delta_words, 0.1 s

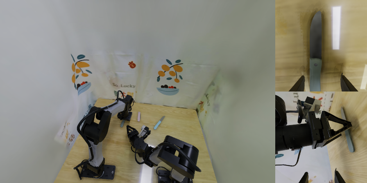R -48 728 313, -50 18 85, 10 98 -15, 36. L -82 807 426, 0 100 10, 97 2 -26, 52. Camera 838, 2 74 67, 100 -2 0

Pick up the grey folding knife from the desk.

R tipaway 0 L left 12 up 5 near 7 tipaway 1 cw 1 tipright 2 open 1
